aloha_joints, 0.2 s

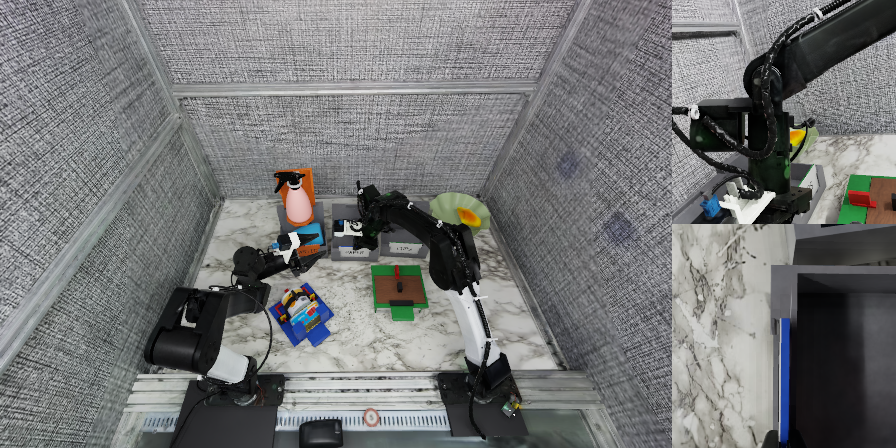R joints 29 135 119 -61 -22 -57, 419 -4 80, 2 42 -91, 100 -4 0, 4. L joints -9 84 25 75 58 1, 297 111 256, 35 -92 15, -89 -38 -24, 50. Camera -156 56 856, 66 1 -75, -1 -100 -2
[-0.156, 1.463, 0.440, 1.309, 1.016, 0.011, 0.53, 0.499, 2.350, 2.076, -1.069, -0.378, -0.990, 0.04]

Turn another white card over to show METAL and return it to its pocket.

[-0.156, 1.463, 0.440, 1.309, 1.016, 0.011, 0.51, 0.499, 2.350, 2.076, -1.069, -0.378, -0.990, 0.00]
